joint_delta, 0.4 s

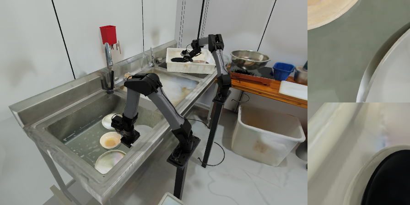R joints -41 133 113 -50 -43 -101, 471 -563 165, 64 36 -68, 75 -48 46, 5. L joints 11 129 53 -4 16 10, 338 338 -69, 20 -23 -95, -2 -97 23, 56. Camera -193 848 707, 48 -68 -55, -82 -58 0

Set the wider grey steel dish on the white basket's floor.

R502496492505496489513 L502502500497503501483
